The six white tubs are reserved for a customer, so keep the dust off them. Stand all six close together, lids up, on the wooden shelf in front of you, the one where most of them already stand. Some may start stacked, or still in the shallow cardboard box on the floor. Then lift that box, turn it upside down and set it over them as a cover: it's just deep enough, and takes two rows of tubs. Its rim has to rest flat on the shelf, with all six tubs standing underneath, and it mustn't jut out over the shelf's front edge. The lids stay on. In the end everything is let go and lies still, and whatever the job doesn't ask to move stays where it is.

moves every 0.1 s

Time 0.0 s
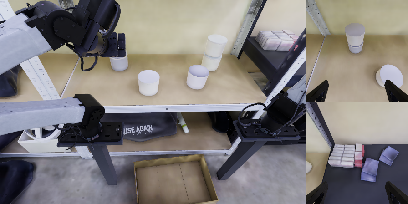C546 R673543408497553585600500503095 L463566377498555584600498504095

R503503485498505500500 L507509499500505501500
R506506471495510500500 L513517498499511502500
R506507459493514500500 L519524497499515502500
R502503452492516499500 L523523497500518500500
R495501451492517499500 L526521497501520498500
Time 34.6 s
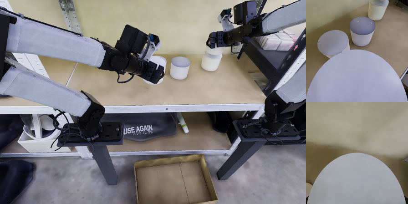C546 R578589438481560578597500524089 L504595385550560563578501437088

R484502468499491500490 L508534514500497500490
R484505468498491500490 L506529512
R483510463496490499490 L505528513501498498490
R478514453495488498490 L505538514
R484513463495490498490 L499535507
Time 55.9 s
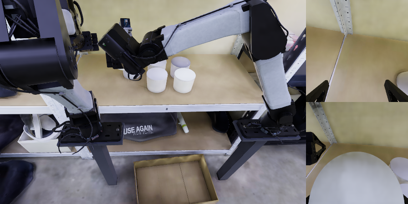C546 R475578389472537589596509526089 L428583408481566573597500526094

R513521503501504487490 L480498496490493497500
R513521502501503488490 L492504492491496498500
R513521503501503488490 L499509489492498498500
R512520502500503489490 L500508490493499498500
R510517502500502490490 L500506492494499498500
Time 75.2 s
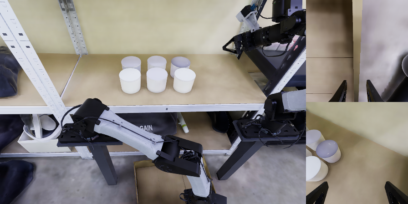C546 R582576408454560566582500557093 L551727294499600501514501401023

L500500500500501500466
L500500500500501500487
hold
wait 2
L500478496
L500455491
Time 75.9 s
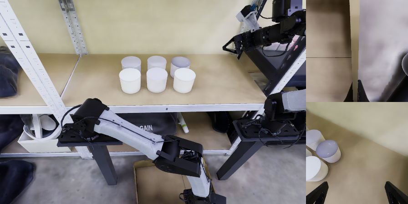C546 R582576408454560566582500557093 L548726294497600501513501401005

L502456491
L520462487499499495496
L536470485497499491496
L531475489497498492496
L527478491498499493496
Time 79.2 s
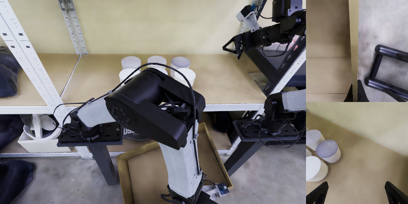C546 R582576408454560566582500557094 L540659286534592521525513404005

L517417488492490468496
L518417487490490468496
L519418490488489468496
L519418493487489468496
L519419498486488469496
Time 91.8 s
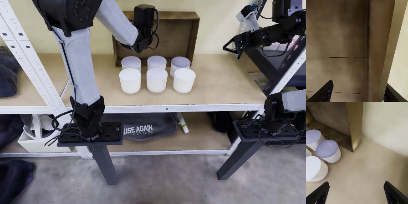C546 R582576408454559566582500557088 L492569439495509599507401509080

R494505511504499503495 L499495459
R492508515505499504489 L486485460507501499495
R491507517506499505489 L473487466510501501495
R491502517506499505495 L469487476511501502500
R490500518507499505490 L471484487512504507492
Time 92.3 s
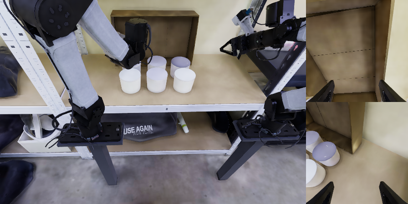C546 R580580412452556567582501558073 L486575425497509600514401510074

R488499519508499506490 L477476494514508511492
R487502520509499506484 L480475496515511516489
R488502520509499507489 L483476496514513519493
R488500521510499507483 L486476496514515521489
R488497521511499507488 L487475495514516521492
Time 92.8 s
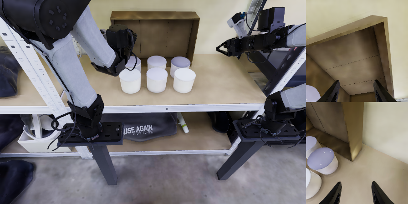C546 R576584418449549570581501558047 L474577424506506600538408503056

R487496519511499507484 L488476494515516522489
R488496518511499507489 L489478493514517523492
R489496517511499507484 L490479493515517524489
R489497516511499507489 L490479493515517524492
R489497514510499507485 L491479492516518525489
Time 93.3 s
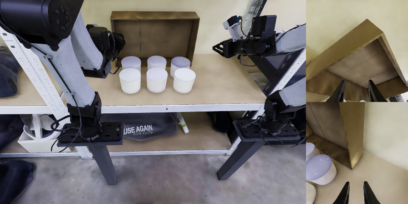C546 R572587423446541574581501559022 L465579422519506598562422492038

R488496513510499507490 L492481492516518525492
R489496513511499507488 L492482492517518526489
R489496513511499507493 L493485492517517526493
R490496514511499507495 L493490492516517526490
R489493515511499507500 L492490492517517526493
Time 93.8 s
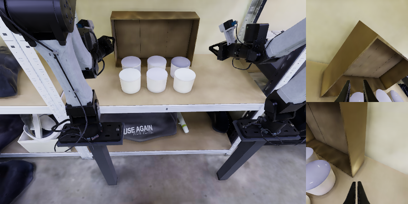C546 R568589427443532576580502560004 L457580420533505594580445475021

R489490518511499507495 L491489493518516527489
R488490519511499508500 L491487495519516527492
R488487523512499508500 L491485499520516528492
R487483526513499509500 L489485504521516528495
R487476532515499509500 L491489518520515526490
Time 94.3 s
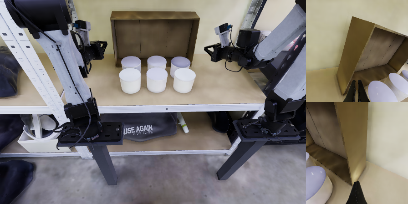C546 R564593433440524577579504561000 L450583420545505589587474458003

R487473534516499509500 L494494530518514524494
R490475527513499508500 L498493527514511519500
R492478523511498507500 L501492530511507513500
R492480521510498506500 L505496532507505507500
R492483522509498506500 L505501538503503503500
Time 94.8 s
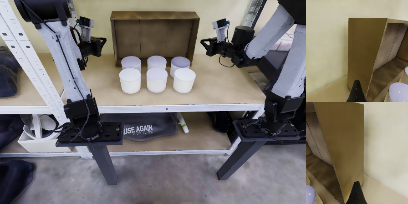C546 R561588442438511578579503562000 L449585432554504584584495447000

R493487520507498505500 L506502535
R490489511506499504500 L508497522
R486490504505499503500 L509495511
R483491500504499502500 L511495505
R486494501503501502500 L510494503
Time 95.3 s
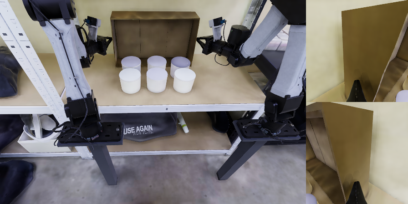C546 R555587443435508575576503565000 L454586437557504582582496443000

R491494503503502502500 L508494501
R498494505503504502500 L504493501501497500500
R495495503503503502500 L506491500
R492495502502502502500 L509490499
R490495500502501502500 L512490497
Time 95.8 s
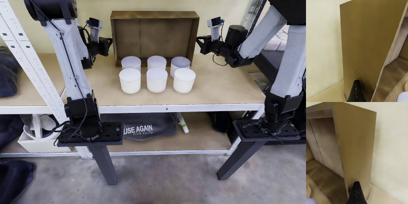C546 R554586443438507578578503562000 L454588437553506585585495447000

R489496499 L514488496
R489496498 L514487497503502500500
R489496498502498502500 L514487497503503500500
R489496497502497502500 L514487497503504500500
R489496497502496502500 L514487497503504500500
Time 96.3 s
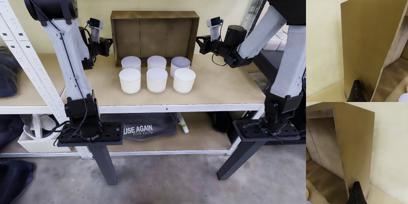C546 R555586444440507580580502560000 L455588437551506586586495449000

R489496497502496502500 L514487496503504500500
R489496497502496502500 L514487496503504500500
R489496497502496501500 L513487497503505500500
R489496496502496501500 L512488497503506500500
R488497496502495501500 L511491497502506499500
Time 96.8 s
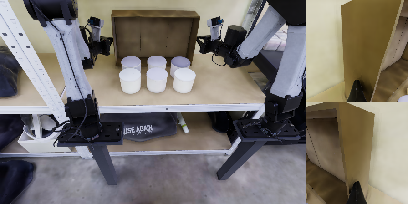C546 R555586444441506581581503559000 L455587437550506587587497451000

R488497495501495501500 L510493497502505499500
R488497495501494501500 L510495498501505499500
R488498495501494500500 L510495498501505499500
R488498495501494500500 L510495498501505499500
R488498495501494500500 L510495497501505499500
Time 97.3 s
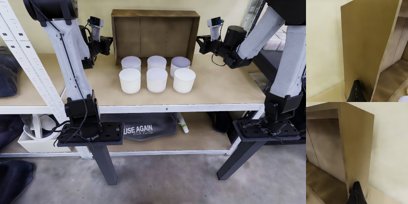C546 R555586444442505581581503558000 L455586437549506587587497451000

R488498495500494500500 L510495497501505499500
R488498495500494500500 L510495497501505499500
R488498495500494500500 L510496498501505499500
R488498495500494500500 L510496498501505499500
R488498495500494500500 L510496498501505499500
R488498495500494500500 L510496497501505499500
R491499480496494500500 L510499483497505499500
R494501465492494500500 L510501468493505499500
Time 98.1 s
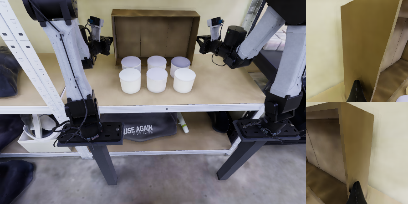C546 R555586443442506581581503558000 L456586435549506587587496451000

R494501465492494500500 L510501470493505499500
R492501458488493500500 L509504467490505499500
R491503455485493500500 L507509463486505498500
R490504456485493500500 L507512463485505498500
R491508454484493500500 L508518461482506498500
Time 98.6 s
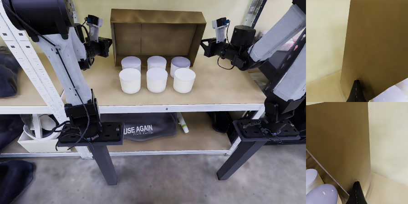C546 R557584431442514580582510557000 L457583423548514587588493452000

R492515452481493500500 L509524458479507497500
R493519453481493499500 L510527458480507496500
R494522452480493499500 L511532455478507495500
R495527452479494500500 L512536453476507494500
R496527456480494500500 L512535457477507494500
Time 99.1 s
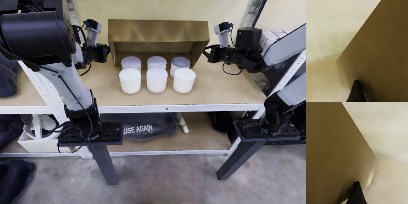C546 R557588416442529576581519555000 L457587411547528584588486455000

R496530456480495500500 L513538456476507493500
R497532456479495500500 L513543454474507492500
R496527462482495501500 L513539459477507492500
R497532465481495501500 L514541461477507491500
R498535467480495501500 L514542462477507491500
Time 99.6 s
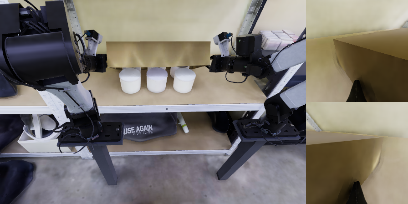C546 R557597405441543569581529551000 L457596401546544577589478459000

R498539467479495501500 L514545462476507491500
R498540469479495501500 L515546463476506490500
R497536474481496501500 L514544467477505490500
R496534477483495501500 L513542470479504490500
R495527481486495502500 L511536475481504491500
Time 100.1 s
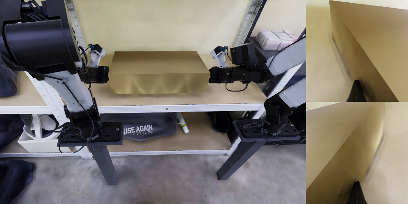C546 R558612398444559558583537543000 L459610393548558566588468464000

R495522485488495503500 L511531478483504491500
R505511498495502501500 L499527483486499497500
R515501511502508498500 L486525487487493503500
R524492519507513497500 L477522490489489508500
R532488526510518495500 L467522491489486512500
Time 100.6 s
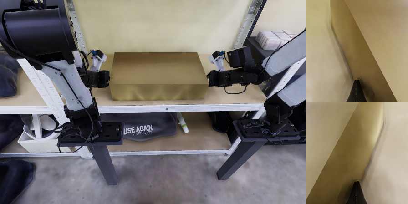C546 R559615397444562555583539540000 L458615391547563561588466467000

R532475524509518494500 L469505492490487511500
R530463520507516494500 L474486493491489508500
R528446514504514494520 L477462493493490506520
R528442508499512493520 L479447494493491504520
R530446500494512491534 L481443488490491503534
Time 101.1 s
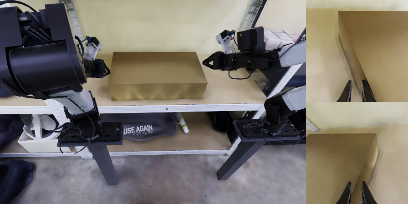C546 R558591403444550567583538541024 L455599393540564566592474469024

R530452495491511490521 L485444483487492501521
R532482492489511489511 L487471482485492500511
R532506493489511488500 L487495483485492500500
R532523494489511488500 L486514484486492500500
R530519498492511490500 L485514489489492501500
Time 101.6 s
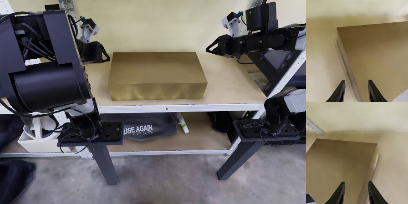C546 R560580401446555564584538539039 L456586390541567562591471471040

R527512502496511492500 L483511493492492502500
R526508504498510493500 L482509495493492503500
R523506504499509494500 L485508497494494503500
R518503503499507495500 L490505499496496502500
R510502501500504496500 L494501501
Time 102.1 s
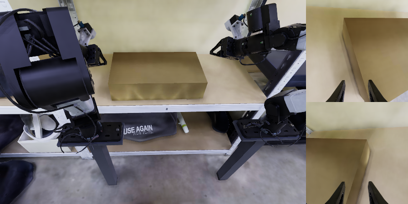C546 R565582401454560566589534531039 L452589388536572560593471479040

R505500501 L496497502
R502498501 L498496502
R500497501 L499498502
R499496501
R499497501
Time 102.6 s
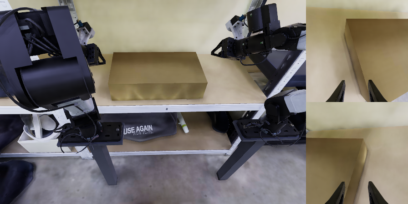C546 R566583401457561567590532529039 L451589388535572560594472479040

R499498501
hold
hold
hold
hold
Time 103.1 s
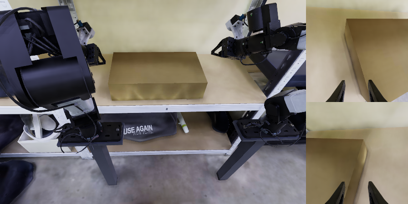C546 R566582402457560567590532530039 L451589388535572560594472480040

hold
hold
hold
hold
hold
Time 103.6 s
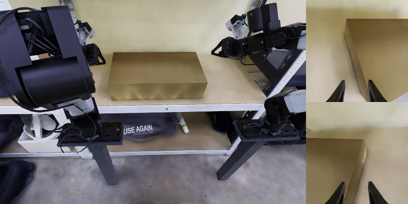C546 R566582402457560567590532530039 L451589388535572560594472480040

hold
hold
hold
hold
hold
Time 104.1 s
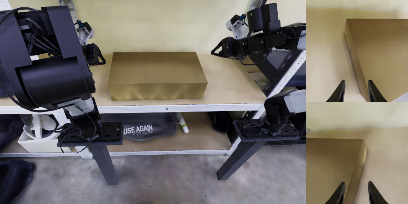C546 R566582402457560567590532530039 L451589388535572560594472480040

done
